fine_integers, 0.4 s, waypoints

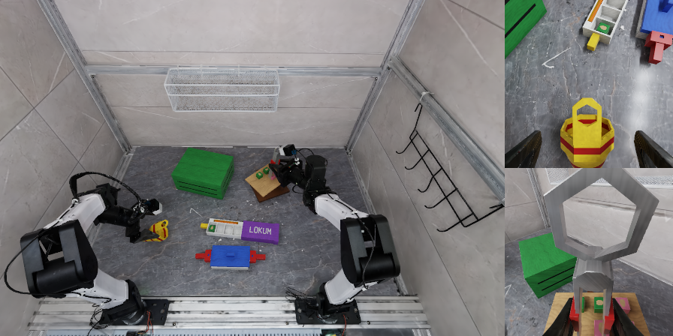R 445 -152 218, 73 65 -21, 66 -75 -2, 31. L 261 285 95, 17 -62 -77, -97 -26 0, 88. Camera -138 -54 877, 65 -1 -76, -1 -100 1
44464,-15191,21781,-20109,-7390,-16055,3055,26100,28478,9541,20759,-15954,7561,8794

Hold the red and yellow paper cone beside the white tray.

45482,-15957,21858,-20008,-7227,-16878,2806,26103,28476,9542,20758,-15953,7562,8848
